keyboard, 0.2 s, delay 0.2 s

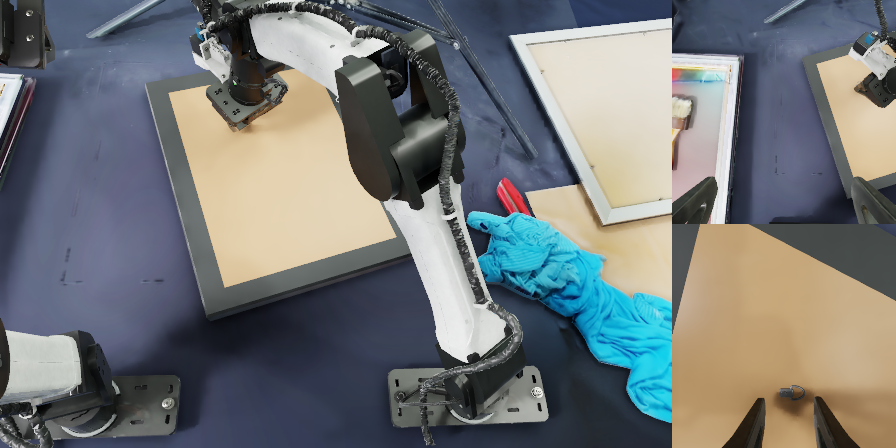R -89 681 541, -17 97 16, 71 1 70, 35. L -291 402 387, -2 87 49, 100 0 5, 94. Camera 721, 7 88 47, 100 -8 0

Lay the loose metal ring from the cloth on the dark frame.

R> d1 f5 w1
